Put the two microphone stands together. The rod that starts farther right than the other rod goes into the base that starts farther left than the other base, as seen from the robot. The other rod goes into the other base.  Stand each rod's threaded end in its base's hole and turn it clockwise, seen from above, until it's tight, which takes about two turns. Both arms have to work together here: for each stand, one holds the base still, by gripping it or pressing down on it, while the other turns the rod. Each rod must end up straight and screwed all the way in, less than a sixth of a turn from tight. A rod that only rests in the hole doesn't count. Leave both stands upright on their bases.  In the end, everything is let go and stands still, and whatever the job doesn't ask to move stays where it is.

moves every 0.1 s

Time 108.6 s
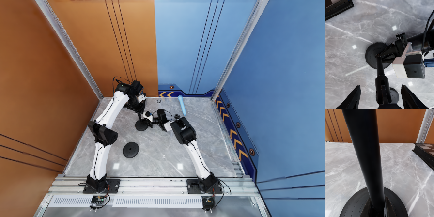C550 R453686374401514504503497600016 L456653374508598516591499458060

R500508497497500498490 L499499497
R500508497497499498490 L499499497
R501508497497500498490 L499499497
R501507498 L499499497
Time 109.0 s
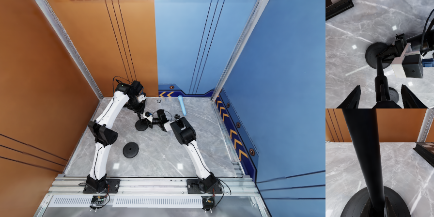C550 R453687373401515503503499600016 L456653374508598516591499458060

R501505499 L499499497
R500503500 L499499497
L499499497
L499499497
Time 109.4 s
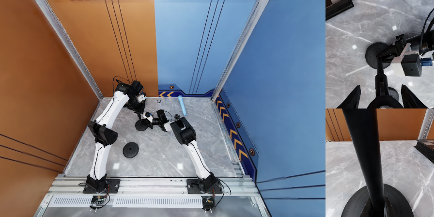C550 R453688373401516503503500600016 L456653374508598516591499458060

L499499497
L499500496
L499501496
L499501496
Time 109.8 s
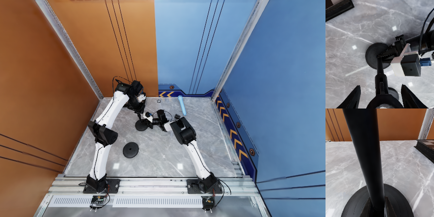C550 R453688373401516503503500600016 L456653374508598516591499458060

R500500501499500500490 L499501496
L498501496
R500499501497500500490 L498501496
R500500501496500499490 L499501496
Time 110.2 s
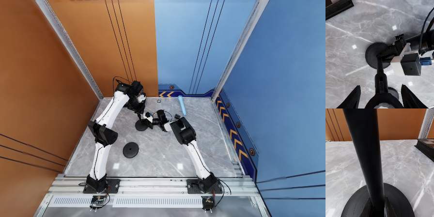C550 R453688373401517503503501600016 L456653374508598515591499458060

R500500501495500499490 L499499497
R500500501495500499490 L499498498
R500500500495500500490 L499498498
R500501500496499500490 L499498498
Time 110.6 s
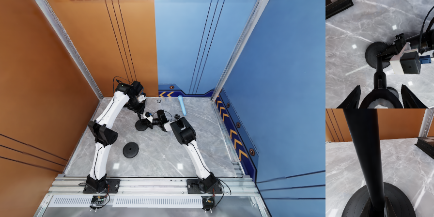C550 R453689373401517503503504600016 L456653374508599515591499458060

R500501500497499500490 L499498498
R500501499 L499498498
L499498498
L499498498
L499498498
L499498498
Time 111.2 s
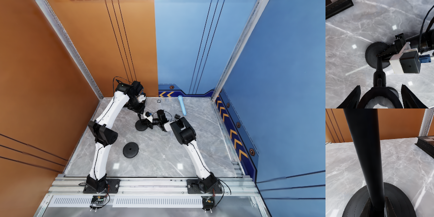C550 R453689373401517502503505600016 L456653374508599515591499458060

L499498498
L499499497
L499500497
L499501497
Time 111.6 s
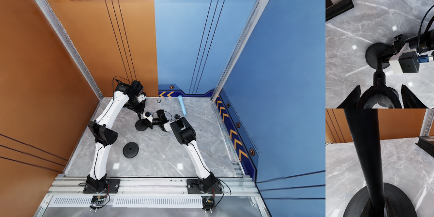C550 R453688372401517501502506600016 L456653374508598516591499458060

L498501496
L498501496
L499501497
L499501496
L499501496
R500502500 L498501497
R500503499 L498501497
R500503499 L498501497
R500503499 L499501496
R500504498 L499501496
R500504498 L499501497
R500504497 L498501497
R500505497 L498501497
R500506497 L498501497
R500506497 L499501496
R500507497 L499501497
R500508498 L499501497
